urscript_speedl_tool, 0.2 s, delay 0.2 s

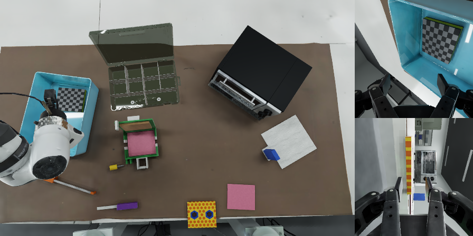R 125 867 -388, -2 2 100, -1 -100 2, 39. L -446 709 164, -42 65 63, -10 66 -75, 80. Camera 877, 1 99 14, 100 -1 0

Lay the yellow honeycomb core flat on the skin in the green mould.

speedl(in_tool([0.002, 0.001, -0.001, 0.00, 0.00, 0.00]), a=5) # right
rq_move(139) # right
speedl(in_tool([0.000, 0.000, 0.000, 0.00, 0.00, 0.00]), a=5) # left
rq_move(23) # left
